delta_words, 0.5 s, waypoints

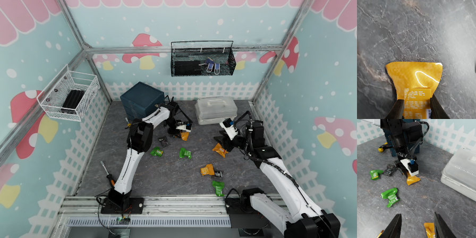R 204 645 413, -62 49 61, 71 1 71, 44. L 11 845 549, 42 89 -14, -29 -1 -96, 30. Camera 859, 0 78 63, 100 0 0

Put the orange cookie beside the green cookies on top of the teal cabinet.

R right 0 ccw 1 open 1 L left 8 up 54 away 3 tipaway 0 close 30
